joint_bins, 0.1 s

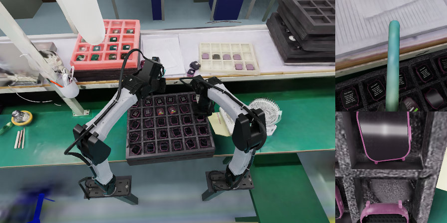R joints 22 103 90 -77 0 20, 306 -175 134, -1 0 -100, 4 -100 0, 38. L joints -38 104 110 -50 -11 -19, 411 29 292, 68 -27 -68, -27 -96 11, 11. Camera -155 7 934, 53 -1 -85, -5 -100 -2

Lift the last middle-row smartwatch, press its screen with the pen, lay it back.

128 128 128 128 128 128 78 132 137 136 130 131 132 0
